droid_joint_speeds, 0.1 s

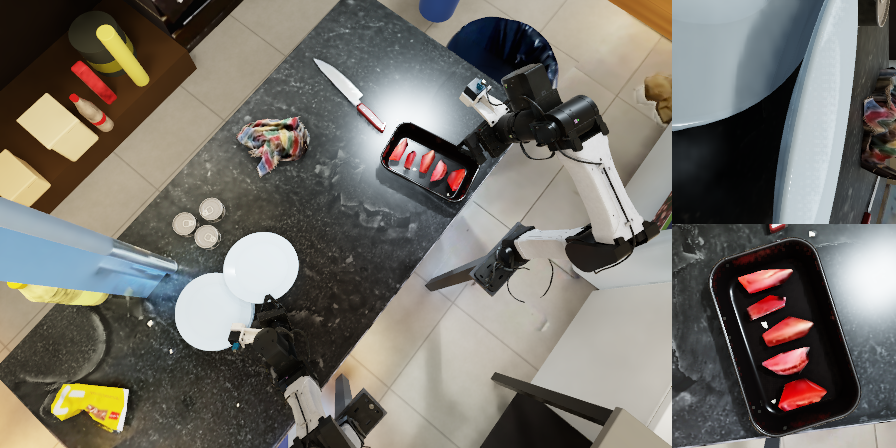R joints -14 78 98 -84 -7 -11, 276 -358 310, 44 1 -90, -2 -100 -2, 95. L joints -8 90 24 34 13 -77, 368 222 66, 78 -34 -52, 45 -29 85, 6. Camera 213 137 1143, 16 -16 -97, -71 -71 0

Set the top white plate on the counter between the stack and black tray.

[0.00, 0.00, 0.00, 0.00, 0.00, 0.00, 0.00, -0.01, 0.00, 0.00, 0.00, -0.03, 0.01, 1.00]
